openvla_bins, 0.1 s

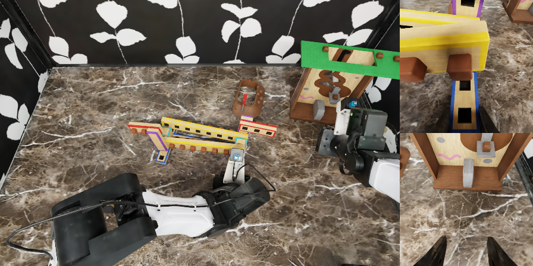R 361 12 723, 13 -21 97, 98 17 -10, 49. L 102 112 729, 24 -39 89, 97 14 -20, 31. Camera 712, -1 -53 -85

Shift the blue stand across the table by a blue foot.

128 128 128 128 128 128 136 129 126 130 128 126 124 0
